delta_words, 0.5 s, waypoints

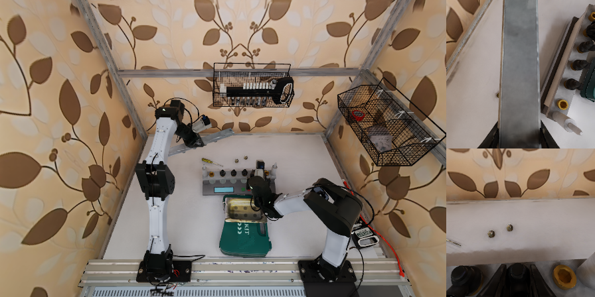R 146 767 532, 3 28 96, 100 2 -4, 27. L -115 657 626, 52 82 22, 42 -3 -91, 38. Camera 879, -1 75 67, 100 1 0

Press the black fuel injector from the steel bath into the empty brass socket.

R left 3 down 5 near 2 tipnear 1 ccw 1 tipright 1 open 12 L right 0 tipaway 0 close 38
